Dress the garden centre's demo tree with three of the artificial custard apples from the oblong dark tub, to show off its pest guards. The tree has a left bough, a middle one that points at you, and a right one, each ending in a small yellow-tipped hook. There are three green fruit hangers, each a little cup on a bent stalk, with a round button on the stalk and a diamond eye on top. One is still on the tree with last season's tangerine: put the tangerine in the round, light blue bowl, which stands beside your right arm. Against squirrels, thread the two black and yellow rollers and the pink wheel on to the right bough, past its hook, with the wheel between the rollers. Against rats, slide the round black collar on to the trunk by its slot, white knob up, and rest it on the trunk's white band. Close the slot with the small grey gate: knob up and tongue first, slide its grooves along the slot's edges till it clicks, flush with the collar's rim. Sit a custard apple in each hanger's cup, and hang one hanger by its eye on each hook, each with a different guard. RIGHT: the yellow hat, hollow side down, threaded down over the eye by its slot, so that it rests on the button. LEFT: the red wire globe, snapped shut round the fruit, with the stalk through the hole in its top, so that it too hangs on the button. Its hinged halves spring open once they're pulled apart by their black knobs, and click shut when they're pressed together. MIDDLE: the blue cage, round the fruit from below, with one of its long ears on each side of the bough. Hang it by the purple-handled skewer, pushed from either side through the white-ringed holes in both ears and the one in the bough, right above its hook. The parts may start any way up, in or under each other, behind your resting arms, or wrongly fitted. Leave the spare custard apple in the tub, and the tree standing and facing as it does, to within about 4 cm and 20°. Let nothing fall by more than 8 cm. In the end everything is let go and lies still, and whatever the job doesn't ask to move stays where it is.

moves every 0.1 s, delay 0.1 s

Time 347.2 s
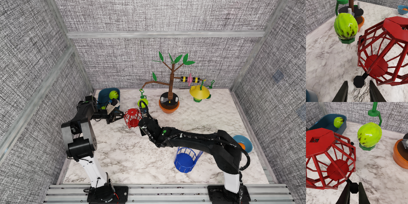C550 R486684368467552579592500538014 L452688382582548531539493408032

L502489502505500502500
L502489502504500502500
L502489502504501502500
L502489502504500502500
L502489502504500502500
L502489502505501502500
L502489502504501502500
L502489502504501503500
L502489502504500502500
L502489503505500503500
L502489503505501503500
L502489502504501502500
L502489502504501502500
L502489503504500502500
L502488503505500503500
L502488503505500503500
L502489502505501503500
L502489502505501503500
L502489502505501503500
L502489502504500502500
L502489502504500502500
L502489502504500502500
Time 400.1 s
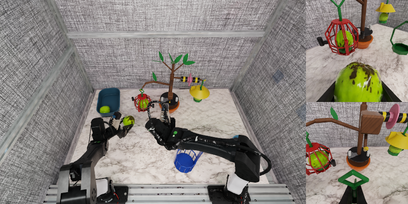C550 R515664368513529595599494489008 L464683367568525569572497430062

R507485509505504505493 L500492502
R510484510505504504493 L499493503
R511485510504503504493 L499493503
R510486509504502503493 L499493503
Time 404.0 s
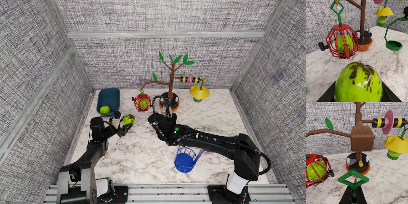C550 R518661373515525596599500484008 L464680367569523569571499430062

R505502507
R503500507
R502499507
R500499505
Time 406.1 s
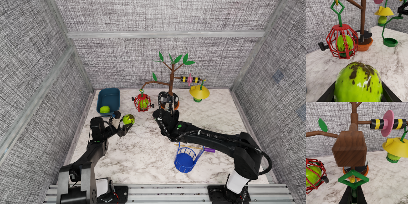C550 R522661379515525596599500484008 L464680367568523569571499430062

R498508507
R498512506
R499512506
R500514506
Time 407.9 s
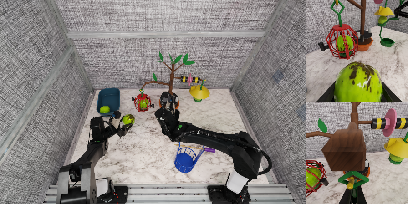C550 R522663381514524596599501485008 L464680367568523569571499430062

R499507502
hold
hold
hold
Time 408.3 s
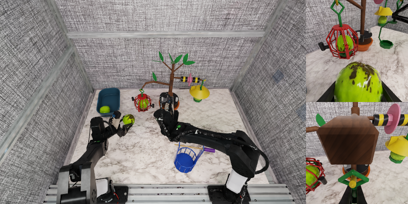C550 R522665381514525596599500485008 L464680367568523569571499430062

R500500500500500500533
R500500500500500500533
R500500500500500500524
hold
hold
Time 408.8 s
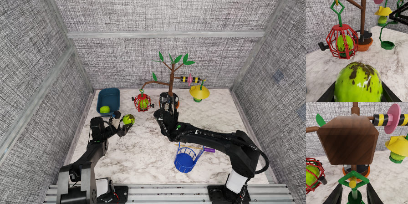C550 R522665381514525596599500485039 L464680367568523569571499430062

hold
hold
hold
hold
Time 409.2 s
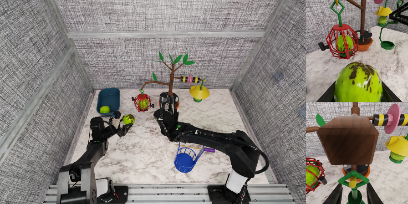C550 R522665381514525596599500485039 L464680367568523569571499430062

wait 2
R499497488
R497493476
R504488465499499499500
R510481456498497500500
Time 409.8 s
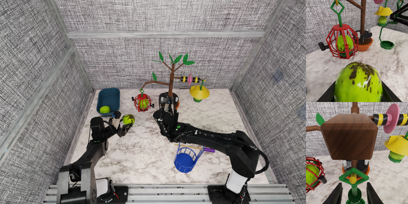C550 R520665378514525596599498486039 L464680367568523569571499430062

R515479465
R526477474498495501500 L510500495501500499500
R534483479496492499500 L521501491502500498500
R538488480494489498500 L527502487502500498500
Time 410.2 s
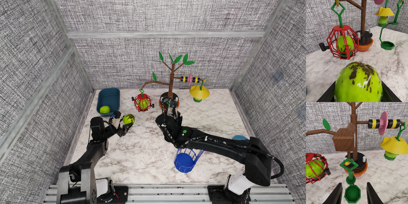C550 R525659370511526596599500489039 L465679367568522570571500430062

R540489485495483498500 L532507484501500497500
R539493489496478498500 L532508485501498496500
R527500491496479498500 L524508489500497496500
R518500495498475499500 L524507489501497496500
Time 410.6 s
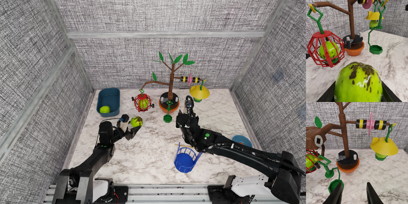C550 R541657366502530595600498499039 L478679362572518567568501426062

R514502497499472500500 L526504489502496496500
R510504496500475500500 L521505490501496497500
R510502494501473501500 L525505492501496497500
R507501493503468502500 L526505496502495497500
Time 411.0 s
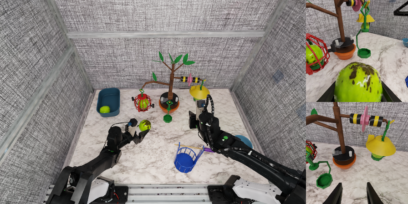C550 R552659367484533593598497518039 L489679357574514566566500425062

R515507492503466501500 L530508503501495497500
R514509490503464501500 L530511508500496498500
R495502488504468502500 L514507512500494498500
R488502486504467502500 L511497517502494498500
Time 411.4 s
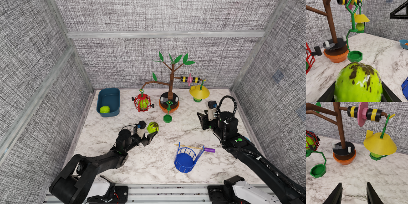C550 R566665368468535588594498535039 L500684357574515565566499425062

R487502484505468502500 L511492518503495497500
R497505487504472502500 L514496517502497498500
R493505487503477502500 L509502511
R489504487503478502500 L506503509
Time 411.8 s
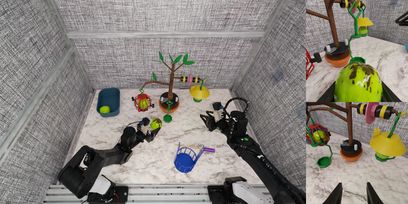C550 R568667367450534580585498553039 L504681362573511568568499427061

R490502487504480502500 L506502508
R494503489503483502500 L508502509
R495504489503485501500 L507504508
R494503489502485501500 L506505507
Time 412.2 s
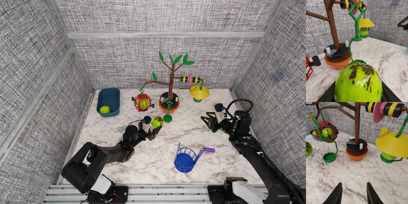C550 R569669366441532574578498563039 L506680364572510568569500427061

R495504489502486501500 L506506506
R496504490502486502500 L507505506
R495502490501488502500 L505505505
R493499490501490502500 L503505504
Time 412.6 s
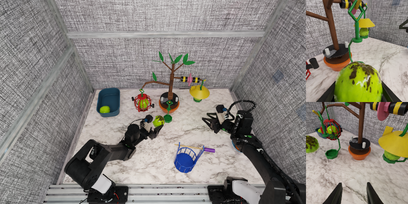C550 R570671366436532570573497569039 L507680365572510568569500427061

R491497490501492502500 L501505503
R491496491501493502500 L501506502
R492497492500494502500 L501506502
R493497493500495502500 L501506502
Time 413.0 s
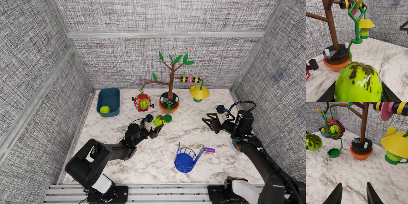C550 R570671365434531568571496571039 L507680366572510568569500427061

R493497493500495502500 L501506501
R493497493500496502500 L501505501
R493498493500496502500 L501506501
R493497493500496502500 L501506501
R494497493500496502500 L501506501
R494497493500496502500 L501506501
R493497493500496502500 L501506501
R493497493500496502500 L501505501
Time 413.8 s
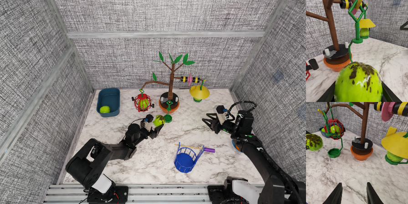C550 R570671365433531568571496571039 L508681366572510569569500428061

R493497493500496502500 L500503501
R494497493500496502500
R494497493500496502500
R495498494500496502500
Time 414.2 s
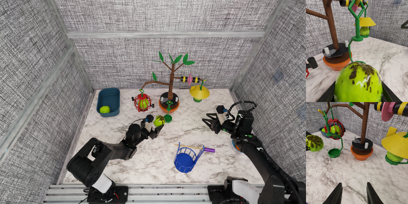C550 R569671365433531568570496571039 L508682366572511569569499428061

R494498494500496502500
R494498494499496502500
R495498494500497502500
R495498494500497502500
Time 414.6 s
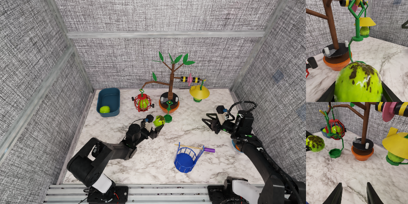C550 R569670365433531567570497572039 L508682366572511569569499428061

R495498495500497501500
R495498494500497501500
R495498495500497501500
R496498495499497501500
R496498495499497501500 L504499503
R496498495500497502500 L508498506
R495497495500497502500 L510498508
R495497495500497502500 L511499507
R495497495500497501500 L509501506
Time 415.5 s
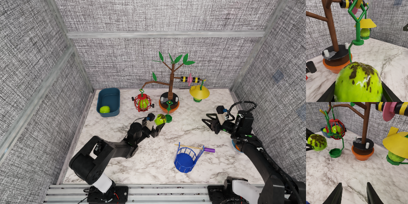C550 R569671365432531567570497572039 L510680369572510569569500428061

R495497495500497501500 L508501505
R496497495500497501500 L507502505
R496497495500497502500 L507503504
R496497495500497502500 L507505503
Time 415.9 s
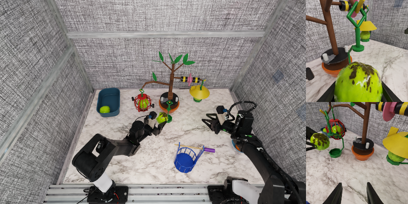C550 R569671365432531567570497572039 L512679371572508569569500428061

R495497495500497501500 L505506501497500502500
R495497495500497501500 L503507500497500502500
R496497495500497501500 L501507499497500502500
R496497495 L501507499497500502500
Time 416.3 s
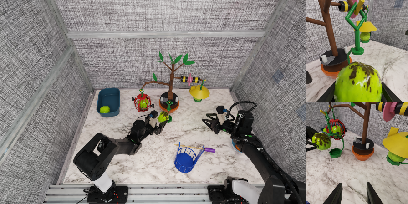C550 R569671365432531567570497572040 L513679371572508569569500428061

R496497495500497501500 L501507499498500502500
R495497495500497502500 L501507499
R496497495500497502500 L501507499
R496497495500497501500 L501506498
R496497495500497501500 L501505498
R496497495500497501500 L501505498
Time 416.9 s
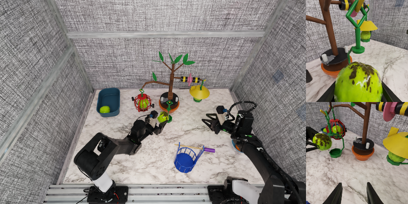C550 R569671365432531567569497572040 L513679371571509569570500428061

R496497495500497502500 L501504498
R496497495500497502500 L501504498
R496497495 L501505498
R496497496 L501505498
R496498496 L501505498
R497498496 L500505499
R497498497 L500504499
R497498497 L500504499
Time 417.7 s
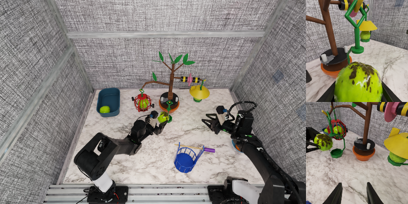C550 R569670364431530566569497573040 L514680371571509569570500428061

R497498497 L500504499
R497498497 L500504499
R497498497 L500504499
R498499497 L500503499
R498499498 L500503499
R499499498 L500502499
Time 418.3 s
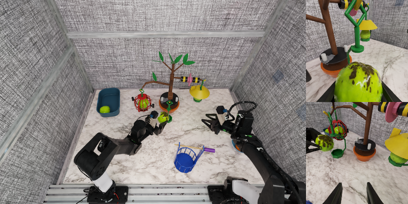C550 R568670364430530565568497574040 L514680371571510569570500428061

R499499498 L500502499
L500502499
L500502499
L500502499
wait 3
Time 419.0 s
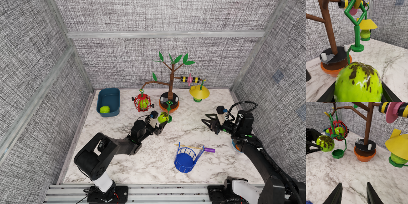C550 R568670364430529565568497574040 L514680371571510569570500428061

hold
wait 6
L504499503
L508499506
L511499510
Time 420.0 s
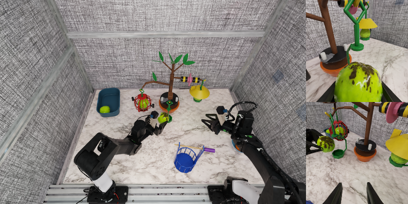C550 R568670364430529565568498574040 L514681371572511569569499428061

L512500513
L511502514
L511502513
L511503513
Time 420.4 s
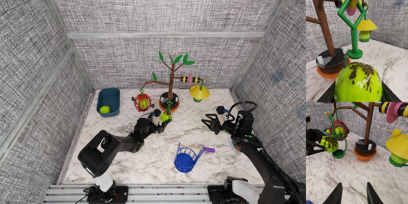C550 R568670364430529565568498574040 L518680374572510569569500428061

L510504512
L506505509
L505506507
L505505507
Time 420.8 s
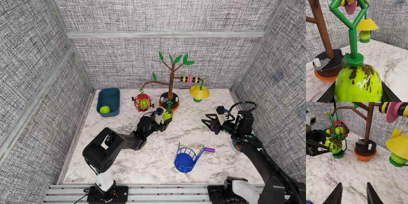C550 R568670364430530565568498574040 L520681377572511569569500428061

L505504507
L504505506
L502505505
L501504505
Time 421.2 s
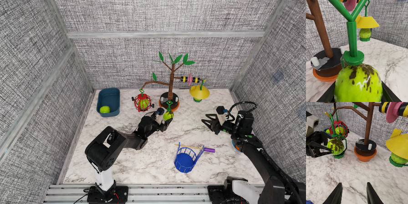C550 R568670364430530565568498574040 L522683378572511569569500428061

L501504504
L501504503
L501504503
L501504503
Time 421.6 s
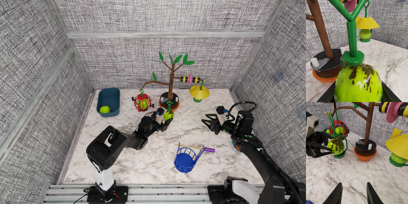C550 R568670364430530565568498574040 L522683378572511569569500428061

L500504503
L501504503
L500504502
L500504502
L500504502
